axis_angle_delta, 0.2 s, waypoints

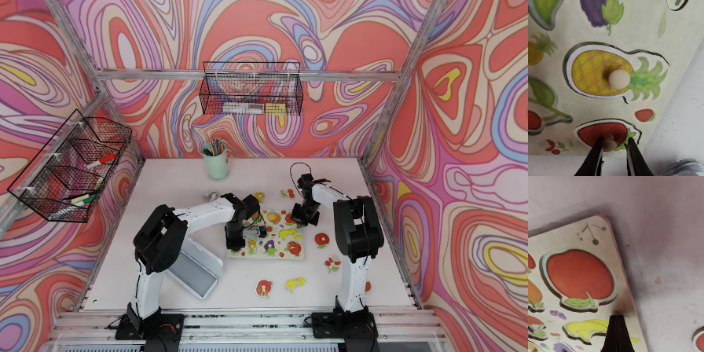R 349 -197 23, -4 19 -98, -34 -93 -17, 0. L 258 55 26, -11 5 -99, -99 -13 10, 23. Camera -127 -48 895, 65 -1 -76, -1 -100 0

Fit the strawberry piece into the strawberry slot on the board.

right position: -0.6 -1.8 4.6; rotation: -0.55 -0.68 0.49 5.1
left position: 0.6 -0.5 1.8; rotation: -0.15 -0.28 -0.95 7.2; gripper: 2.0
